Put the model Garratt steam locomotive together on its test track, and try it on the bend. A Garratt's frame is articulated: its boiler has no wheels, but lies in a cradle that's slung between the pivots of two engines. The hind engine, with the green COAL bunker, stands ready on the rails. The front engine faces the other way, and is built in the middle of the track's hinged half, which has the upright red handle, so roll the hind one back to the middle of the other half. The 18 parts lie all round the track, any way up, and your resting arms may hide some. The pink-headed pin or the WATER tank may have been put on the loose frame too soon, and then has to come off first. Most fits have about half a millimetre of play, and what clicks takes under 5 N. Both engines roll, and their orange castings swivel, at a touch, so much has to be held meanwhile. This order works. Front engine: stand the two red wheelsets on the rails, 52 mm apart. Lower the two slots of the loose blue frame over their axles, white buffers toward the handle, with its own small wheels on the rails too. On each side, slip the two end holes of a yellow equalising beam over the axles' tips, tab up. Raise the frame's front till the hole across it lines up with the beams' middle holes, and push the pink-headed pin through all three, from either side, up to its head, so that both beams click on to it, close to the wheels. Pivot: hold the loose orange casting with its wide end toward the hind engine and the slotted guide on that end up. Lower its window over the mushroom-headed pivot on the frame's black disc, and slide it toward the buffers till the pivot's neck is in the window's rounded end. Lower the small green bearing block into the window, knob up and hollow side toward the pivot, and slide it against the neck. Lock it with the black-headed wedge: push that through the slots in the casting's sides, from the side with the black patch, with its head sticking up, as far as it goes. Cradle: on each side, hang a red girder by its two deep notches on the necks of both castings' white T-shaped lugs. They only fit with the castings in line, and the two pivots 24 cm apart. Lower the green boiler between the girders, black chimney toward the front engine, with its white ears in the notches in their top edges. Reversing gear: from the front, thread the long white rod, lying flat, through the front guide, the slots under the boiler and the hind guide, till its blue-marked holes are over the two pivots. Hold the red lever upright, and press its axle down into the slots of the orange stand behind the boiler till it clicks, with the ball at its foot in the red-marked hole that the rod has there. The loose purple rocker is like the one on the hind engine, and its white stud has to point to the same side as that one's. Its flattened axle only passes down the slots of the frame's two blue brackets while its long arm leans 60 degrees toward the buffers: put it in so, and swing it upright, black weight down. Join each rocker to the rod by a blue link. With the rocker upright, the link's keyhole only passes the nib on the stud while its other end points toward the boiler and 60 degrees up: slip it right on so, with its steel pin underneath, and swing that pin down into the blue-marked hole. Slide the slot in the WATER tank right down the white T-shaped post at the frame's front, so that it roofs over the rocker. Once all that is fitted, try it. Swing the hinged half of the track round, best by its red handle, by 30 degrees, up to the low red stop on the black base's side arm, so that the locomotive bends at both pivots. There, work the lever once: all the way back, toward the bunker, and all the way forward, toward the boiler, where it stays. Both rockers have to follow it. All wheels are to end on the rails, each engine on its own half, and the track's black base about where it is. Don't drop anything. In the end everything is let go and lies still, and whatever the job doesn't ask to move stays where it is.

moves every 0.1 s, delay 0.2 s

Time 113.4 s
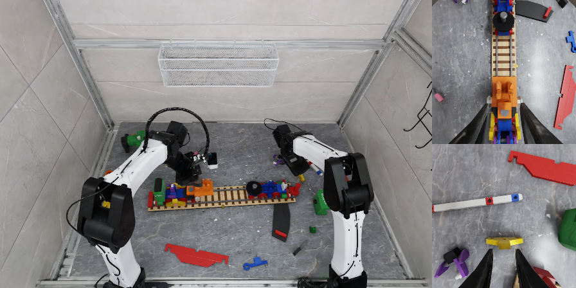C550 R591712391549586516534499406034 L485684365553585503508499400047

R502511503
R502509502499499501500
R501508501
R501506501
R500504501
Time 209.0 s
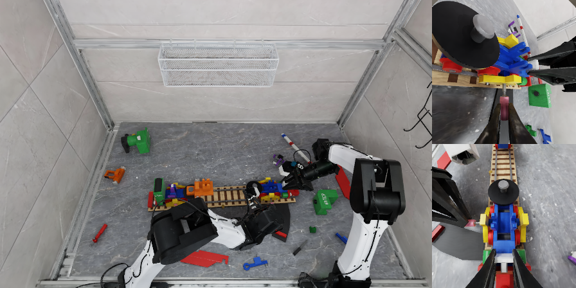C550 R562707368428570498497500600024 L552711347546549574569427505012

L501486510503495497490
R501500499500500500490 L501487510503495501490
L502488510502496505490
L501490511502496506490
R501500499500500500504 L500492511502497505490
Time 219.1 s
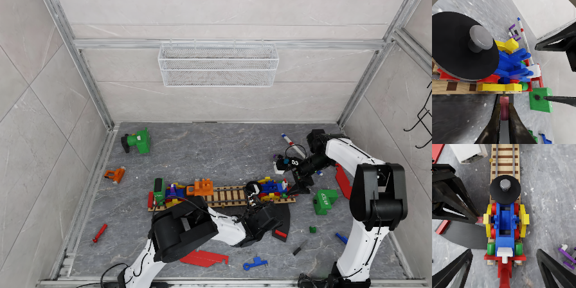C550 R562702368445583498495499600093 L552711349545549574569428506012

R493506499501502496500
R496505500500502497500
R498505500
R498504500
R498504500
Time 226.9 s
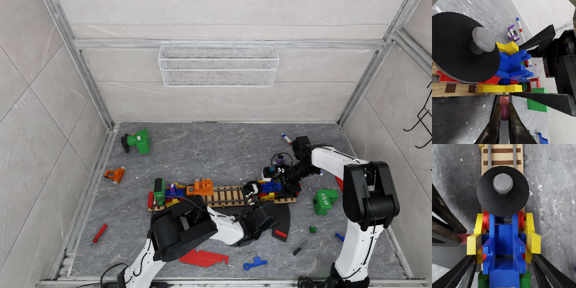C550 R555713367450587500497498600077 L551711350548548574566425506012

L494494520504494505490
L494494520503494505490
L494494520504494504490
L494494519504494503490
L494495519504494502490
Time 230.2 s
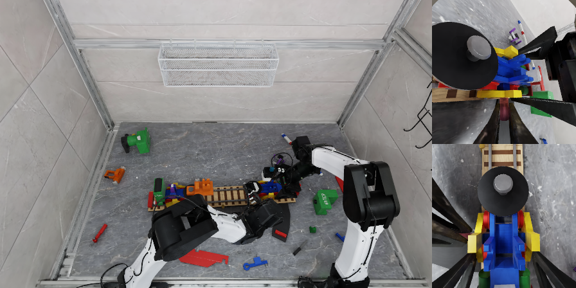C550 R555713367450587500496498600090 L552708353544546578568426505026

L497520487493505506500
L497521486493505506500
L496520488493504506500
L495519489494504506500
L494517491495503505500
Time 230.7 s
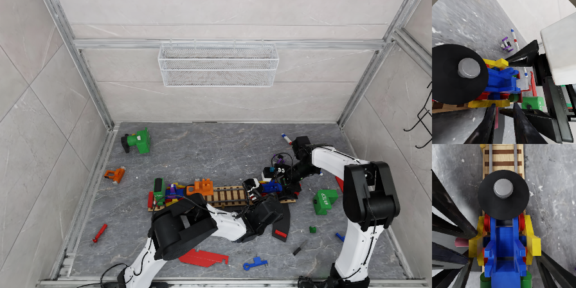C550 R555713367450587499496499600090 L553706355544544578566425505027

R500500502 L494516492495502505500
R499500503 L494515493496502505500
R499500503 L494513495497501504500
R499500504 L496508497
R500501502 L500496503
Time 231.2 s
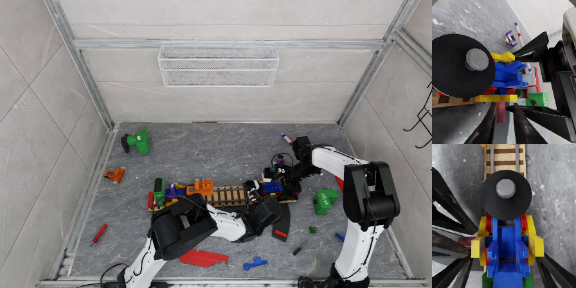C550 R555712367450587499496499600090 L551712352545551573570429507027

R500502501 L501495504502498499500
R501503500 L500495504502498499500
R501503500 L501495504502498499500
R501502499 L500495504502498499500
R501502499 L500495504502498499500
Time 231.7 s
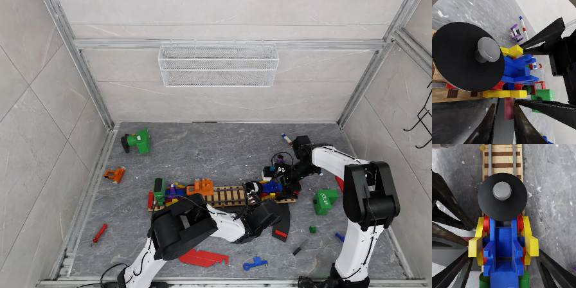C550 R555712368450586500497498600090 L551712351545551573570429507027

L501495504502498499500
L501495503
L501495503
L502496502
L503496501
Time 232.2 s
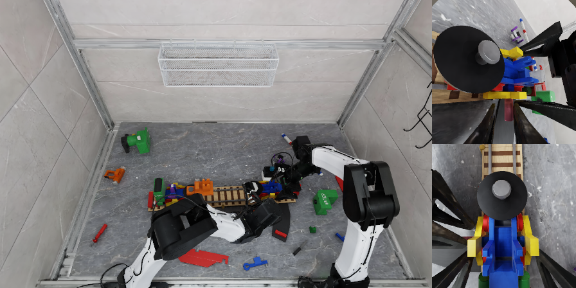C550 R555712368450586500497498600090 L550712352544551574570429507027

L503496501
L503497501
L503497500
L503498500
L502499500
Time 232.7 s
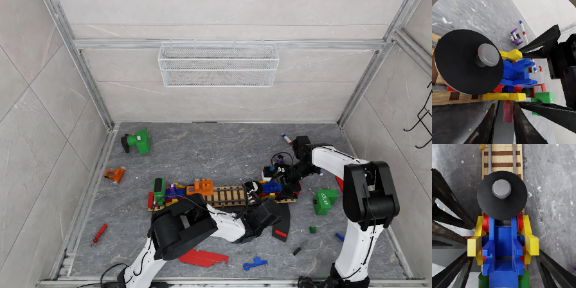C550 R555712368450586500497498600090 L550711352543550575570429507027

L502499499
hold
hold
hold
R503498499 L500499497500501500517
R505495500 L498497494500501500517
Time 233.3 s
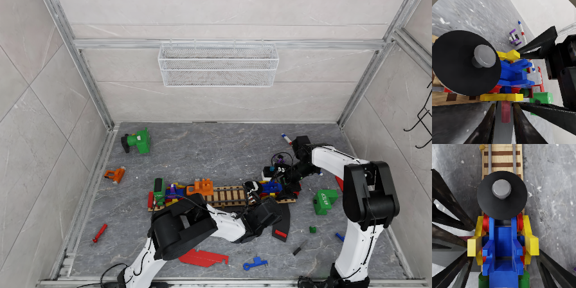C550 R555712368450586500497498600090 L551711352544549575569428507027

R507490500 L494494489500500500509
R508485499 L490489483
R511478501 L486486480
R513472503 L483481480
R511472503 L481475486
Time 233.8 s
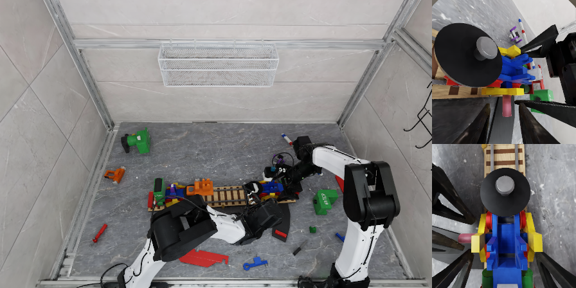C550 R557712367450587498497501600090 L550710349545550574570428506043

R509473502 L477473490499497502500
R506476500503499500500 L471470496497495504500
R505477501504499500500 L465469500496494505500
R504478502504499500500 L463472503496493507500
R504478503505499500500 L458476505495492508500
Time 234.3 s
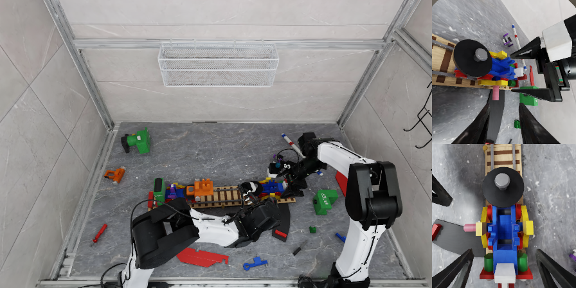C550 R560708367450587497497502600090 L546697345545548575567426508043

R503479505505499500500 L454479509494491509500
R503480505505499500500 L460484509494492508500
R502481505505499500500 L460481509494492507500
R502482504505499500500 L458481509494491507500
R503483504505499500500 L453480509493491508500
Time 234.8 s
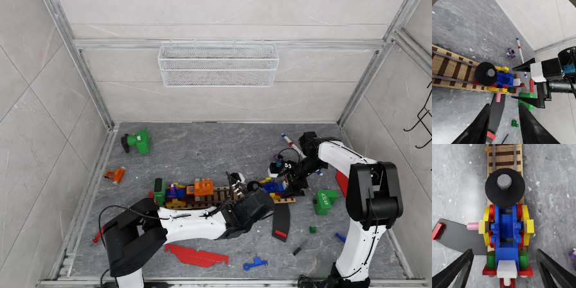C550 R560707367450587496497502600090 L535687348537554576569429517043

R502484504505500500500 L462484506494493506500
R502489503504500500500 L461486506494493506500
R501496501 L458489505493492507500
L452487507492491508500
R500502500 L462487504493493506500
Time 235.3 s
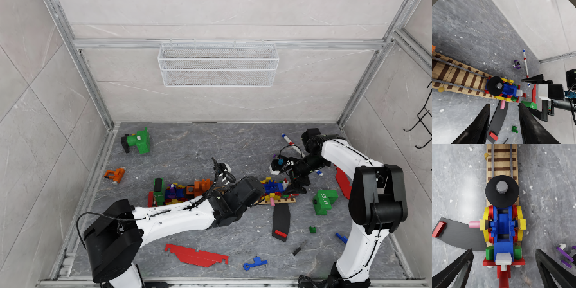C550 R561702368450586501497497600090 L523680352526560576570434528043

R500502500 L461488503493493505500
R500502500 L458491502491493506500
R500502500 L450492505490491507500
R500502500 L460492502492494505500
R500502500 L460493500492494505500
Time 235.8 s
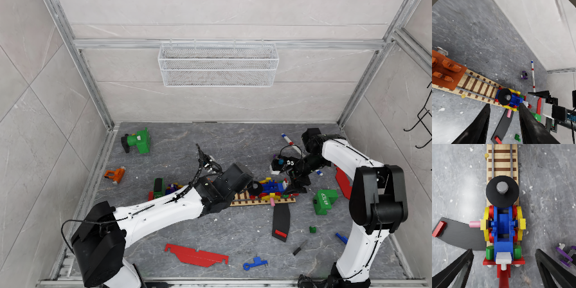C550 R561702368450586501497497600090 L510674357514565574568439540043

R500502500 L457495500491494506500
R500502499 L451494503490492507500
R500502499 L460494501492493505500
R500502499 L460495498492494506500
R500502499 L458498498491494506500
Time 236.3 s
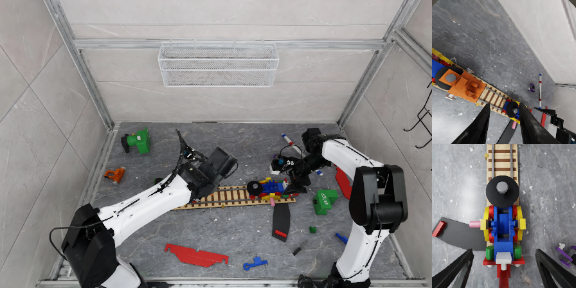C550 R561702368450586501497497600090 L495671362503570571565445552043

R500502499 L452497501490493507500
R500502499 L460497499492494506500
R500502499 L461499497491495506500
L459502497490495506500
L453502500489493507500
